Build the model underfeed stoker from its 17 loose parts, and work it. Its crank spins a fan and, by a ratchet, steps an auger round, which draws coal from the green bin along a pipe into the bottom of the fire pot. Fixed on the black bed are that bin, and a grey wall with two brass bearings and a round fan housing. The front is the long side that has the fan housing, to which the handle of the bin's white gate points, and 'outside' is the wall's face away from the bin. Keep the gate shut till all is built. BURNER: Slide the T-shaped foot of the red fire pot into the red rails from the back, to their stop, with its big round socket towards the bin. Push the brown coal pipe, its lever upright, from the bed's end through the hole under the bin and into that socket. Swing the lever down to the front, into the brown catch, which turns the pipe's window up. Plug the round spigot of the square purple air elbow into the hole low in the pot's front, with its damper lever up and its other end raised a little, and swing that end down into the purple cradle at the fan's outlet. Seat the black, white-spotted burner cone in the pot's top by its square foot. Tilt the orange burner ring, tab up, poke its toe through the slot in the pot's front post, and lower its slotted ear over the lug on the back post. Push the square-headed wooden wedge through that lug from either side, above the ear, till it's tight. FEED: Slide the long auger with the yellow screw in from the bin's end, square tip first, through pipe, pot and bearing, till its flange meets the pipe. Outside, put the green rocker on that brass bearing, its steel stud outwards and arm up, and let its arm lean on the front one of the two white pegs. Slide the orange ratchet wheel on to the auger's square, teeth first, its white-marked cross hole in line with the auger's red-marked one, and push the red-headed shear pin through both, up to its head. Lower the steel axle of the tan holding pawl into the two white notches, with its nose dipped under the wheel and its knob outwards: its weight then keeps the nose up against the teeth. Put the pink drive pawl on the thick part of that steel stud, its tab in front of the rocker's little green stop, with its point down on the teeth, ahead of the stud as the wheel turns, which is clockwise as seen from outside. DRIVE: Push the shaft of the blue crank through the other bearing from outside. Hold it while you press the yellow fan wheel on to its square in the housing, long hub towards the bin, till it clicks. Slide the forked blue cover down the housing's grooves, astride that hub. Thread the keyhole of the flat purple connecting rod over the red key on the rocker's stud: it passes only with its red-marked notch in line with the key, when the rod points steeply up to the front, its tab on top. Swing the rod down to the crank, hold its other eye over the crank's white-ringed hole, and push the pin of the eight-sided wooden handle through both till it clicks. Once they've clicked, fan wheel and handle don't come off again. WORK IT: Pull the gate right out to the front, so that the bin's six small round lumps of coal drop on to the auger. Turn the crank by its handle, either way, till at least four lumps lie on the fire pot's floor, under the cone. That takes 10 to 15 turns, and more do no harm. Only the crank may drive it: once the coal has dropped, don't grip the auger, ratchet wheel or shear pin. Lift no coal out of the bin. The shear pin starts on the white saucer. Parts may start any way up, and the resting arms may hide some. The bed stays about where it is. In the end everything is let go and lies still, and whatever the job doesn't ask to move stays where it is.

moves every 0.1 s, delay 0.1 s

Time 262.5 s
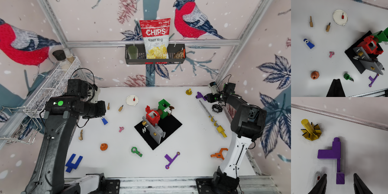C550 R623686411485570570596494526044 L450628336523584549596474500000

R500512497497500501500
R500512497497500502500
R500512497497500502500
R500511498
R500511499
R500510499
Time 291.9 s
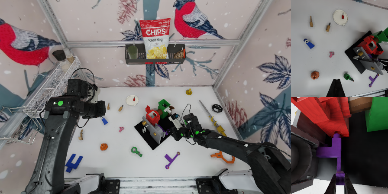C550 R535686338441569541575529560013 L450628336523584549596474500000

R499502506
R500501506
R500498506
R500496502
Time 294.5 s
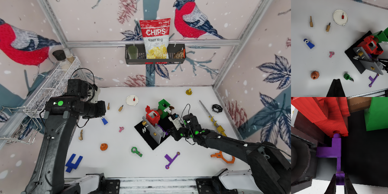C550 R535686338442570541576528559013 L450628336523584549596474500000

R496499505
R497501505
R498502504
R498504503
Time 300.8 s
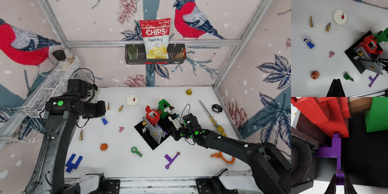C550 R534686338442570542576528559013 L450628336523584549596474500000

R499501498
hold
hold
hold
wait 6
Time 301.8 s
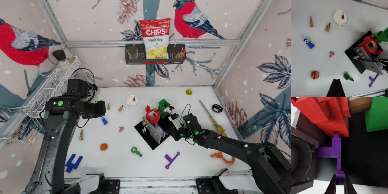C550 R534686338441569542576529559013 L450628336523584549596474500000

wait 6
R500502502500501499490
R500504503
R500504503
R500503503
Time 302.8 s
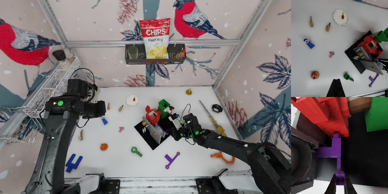C550 R534686338441569541575529559013 L450628336523584549596474500000

R500500501
R501498500
hold
hold
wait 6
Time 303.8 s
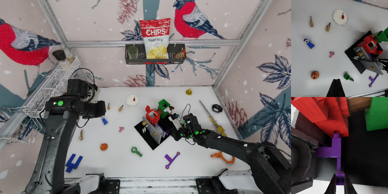C550 R534686338441570541576529558013 L450628336523584549596474500000

hold
hold
hold
R499499502
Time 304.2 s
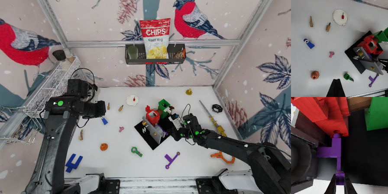C550 R535686337442570541576529558013 L450628336523584549596474500000

R499499502
R499499502
R499499502
R498498502
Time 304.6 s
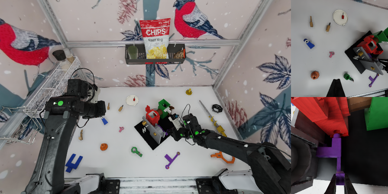C550 R534686337442570541576528558013 L450628336523584549596474500000

R499498502
R499498502
R499498502
R499498502
R499498502
R499498502
R499498502
R499499502
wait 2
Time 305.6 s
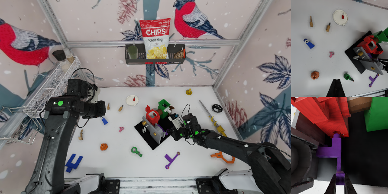C550 R534686338442570542576528558013 L450628336523584549596474500000

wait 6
R499502502500499501490
R499504504
R499503503
R499502502
R499498499
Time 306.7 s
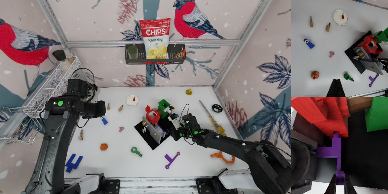C550 R534687338442570541576528558013 L450628336523584549596474500000

R500496497
R500496497
R501496498
R501496498
R501497498
R501496498
R501497498
R501496498
R501496498
R501496498
R501497498
R501496498
R500497498
R500497498
R500497498
R500497498
R500497498
R500497498
R500498498
R500499497
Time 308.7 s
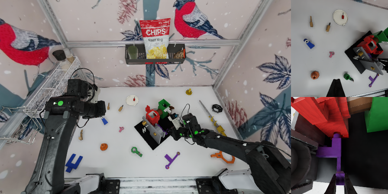C550 R534686338442570542576529559013 L450628336523584549596474500000

R500500498
R500500498
R500501498
R500501498
R499503498
R499504499
R499504499
R499504499
R500502498
R500501498
R500501498
R500501498
R500501498
R500501498
R500501498
R500501498
R500501498
R500501498
R500501498
R500501498
R500501498
R500501498
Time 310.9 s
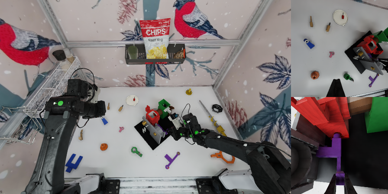C550 R534686338441569542576528559013 L450628336523584549596474500000

R500501498
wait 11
R500503501500501499490
R500505503
R500505503
R500505503
R500503501
R500501499
hold
hold
hold
hold
hold
hold
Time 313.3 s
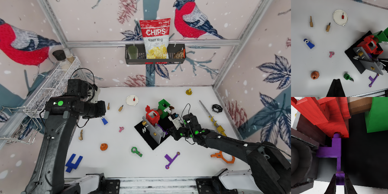C550 R534686338441569542575529559013 L450628336523584549596474500000

hold
hold
hold
R500499501
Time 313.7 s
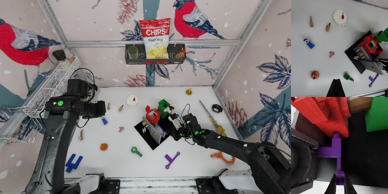C550 R534686338442570542576528558013 L450628336523584549596474500000

hold
R499499502
R499499502
R499499502
R499499502
R499499502
R499499502
R499499502
R499499502
R499499502
R499499502
R499499502
R499499502
R499499502
R499499502
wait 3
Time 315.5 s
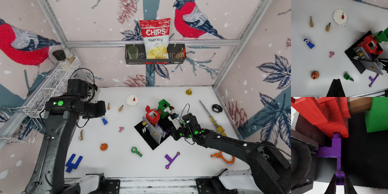C550 R534686338442570542576528559013 L450628336523584549596474500000

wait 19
R499500501
R498500502
R497500503
R498500503
R498499503
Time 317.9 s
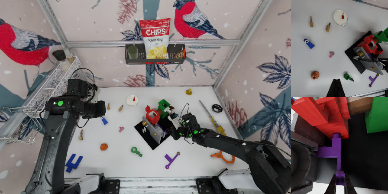C550 R533686339442570542576528559013 L450628336523584549596474500000

R498499502
R499499502
hold
hold
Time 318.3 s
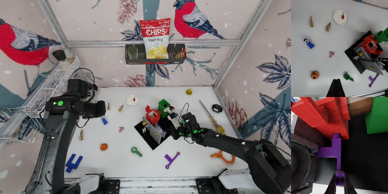C550 R533686339442570541576528559013 L450628336523584549596474500000

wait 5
R500499499
R501499498
R503499495
R505499493
R505500493
R507500491
R509501488
R509501488
R508502489
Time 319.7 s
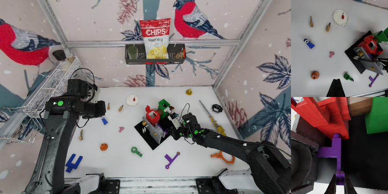C550 R534685338442569543576528559013 L450628336523584549596474500000

R508503490
R507504490
R507505490
R506505490
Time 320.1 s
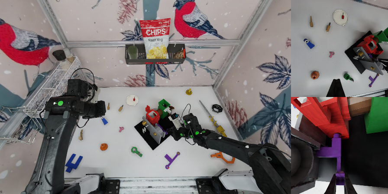C550 R534685338441569543576528559013 L450628336523584549596474500000

R506505491
R506505491
R505505491
R505505491
R505505491
R506505491
R506505491
R505504492
R504504493
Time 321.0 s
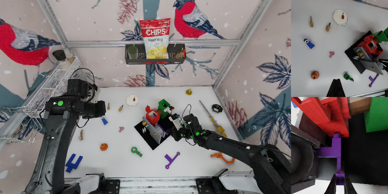C550 R535685337442569543576528559013 L450628336523584549596474500000

R504504493
R504504493
R504504493
R504504493
R503503494
R502503495
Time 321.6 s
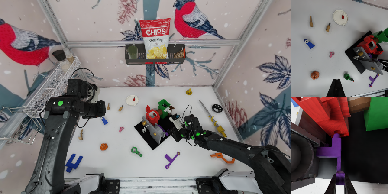C550 R535685337442569543576528559013 L450628336523584549596474500000

R501502497
R500502497
R500501498
hold
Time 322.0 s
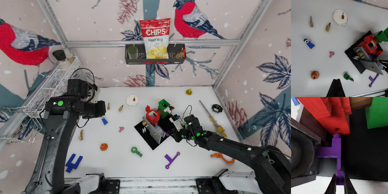C550 R535686335441569541575529559013 L450628336523584549596474500000

hold
hold
R502501501
R502501501
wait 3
R499501506
R498501510
R497501512501501500490
R497500515
R496496517503502501490
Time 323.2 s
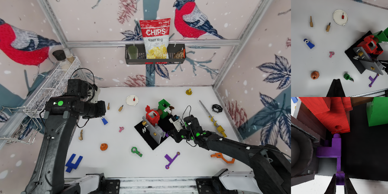C550 R535687335442571540575529559013 L450628336523584549596474500000

R496494517503502501490
R496494514503502501490
R497494511503501501490
R498494508
R499494506502501501490
R499494505
R499494505
R499494505
R499494506
R499495506
R499495505
R499495505
R499495505
R499495505
R499495505
R499495505
R499495505
R499495505
R499495505
R498494508
R497493511503502501490
R496493512503502501490
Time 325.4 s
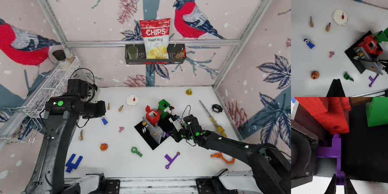C550 R535687336442571540575529559013 L449628336523584549596474500000

R496493512504502502490
R496493512504501502490
R497494509503501502490
R498495506502501501490
R499496504
R499496505
R499496505
R499496505
R499496505
R499496505
R499496504
R498496504
R498496504
R498496504
R498496504
R498496504
R498496504
R498496504
R498496504
R498496504
R499496504
R499496504
R499496504
R497496509503500501490
R495496513504501501490
R494495514504501502490
R494495516504502502490
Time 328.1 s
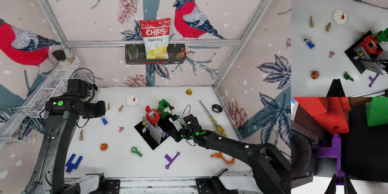C550 R535687336442571540576529558013 L449628336523584549596474500000

R494494517504502502490
R494494517504502502490
R495493516505502502490
R497494512504502502490
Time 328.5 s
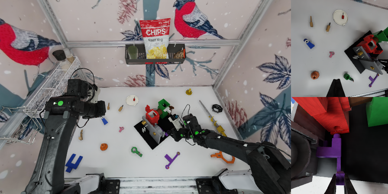C550 R535687337442571539576530558013 L449628336523584549596474500000

R498494508504501501490
R499495506503501501490
R500495504503501501490
R500495504503501501490
R500495504503501501490
R500495504503501501490
R500495504503501501490
R500495504503501501490
R500495504503501501490
R500496504503501501490
R500502498
